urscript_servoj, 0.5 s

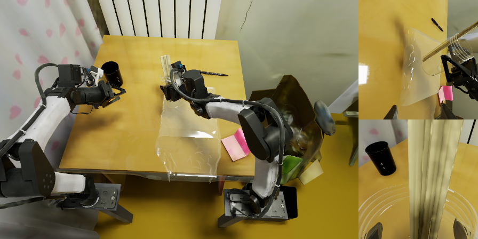R joints 37 111 68 19 -4 5, 441 34 148, 69 61 -38, 63 -77 -11, 76. L joints 4 77 56 -30 44 -30, 343 219 190, 51 -66 -56, 5 -62 78, 43. Camera -147 -31 841, 51 2 -86, 5 -100 0
servoj([0.6373, 1.9329, 1.1935, 0.3397, -0.0772, 0.0838]) # right
rq_move(45) # right
servoj([0.0755, 1.3477, 0.9841, -0.5247, 0.7731, -0.5183]) # left
rq_move(136) # left

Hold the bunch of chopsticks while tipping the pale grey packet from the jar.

servoj([0.6474, 2.2062, 1.0848, 1.0936, -0.0128, 0.0119]) # right
rq_move(94) # right
servoj([0.0859, 1.3587, 0.9928, -0.5369, 0.7531, -0.4687]) # left
rq_move(134) # left
